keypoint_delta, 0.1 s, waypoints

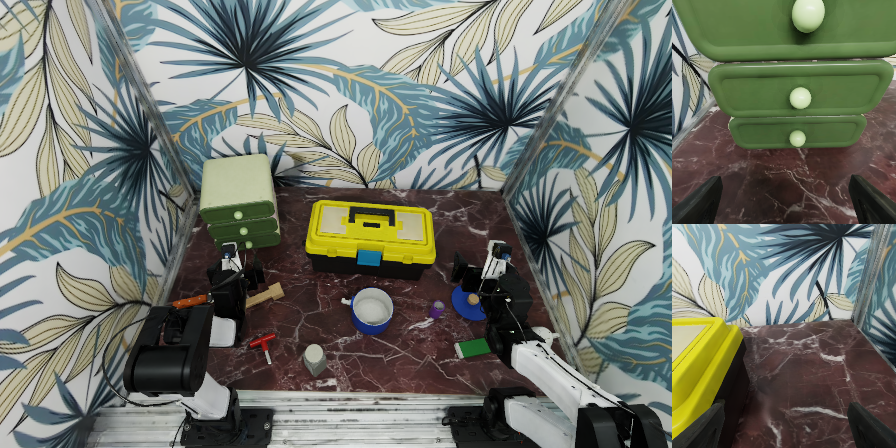R 367 721 453, 2 22 98, 100 7 -4, 89. L -266 799 487, -16 30 94, 99 1 17, 89. Camera 904, 1 79 61, 100 -1 0

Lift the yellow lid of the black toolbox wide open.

R468504485437510459431499523 L532488487562495475560497533
